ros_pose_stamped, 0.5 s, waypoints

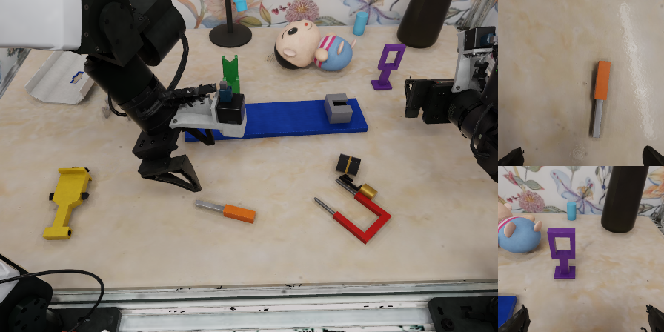R 378 -308 102, 96 -1 -26, 0 -100 3, 93. L 214 102 99, -6 -45 -89, -98 18 -3, 87. Camera -111 36 481, 63 -1 -77, -2 -100 -1
right_pose: {position: {x: 0.3783, y: -0.3081, z: 0.1023}, orientation: {x: 0.795, y: 0.009, z: 0.606, w: 0.015}}
right_gripper: {position: 0.0934}
left_pose: {position: {x: 0.2141, y: 0.1024, z: 0.0993}, orientation: {x: 0.622, y: -0.747, z: 0.159, w: 0.171}}
left_gripper: {position: 0.0872}

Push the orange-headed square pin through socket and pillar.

right_pose: {position: {x: 0.3783, y: -0.3081, z: 0.1024}, orientation: {x: 0.795, y: 0.009, z: 0.606, w: 0.015}}
left_pose: {position: {x: 0.1733, y: 0.0267, z: 0.1073}, orientation: {x: 0.602, y: -0.794, z: -0.039, w: -0.073}}
left_gripper: {position: 0.0875}
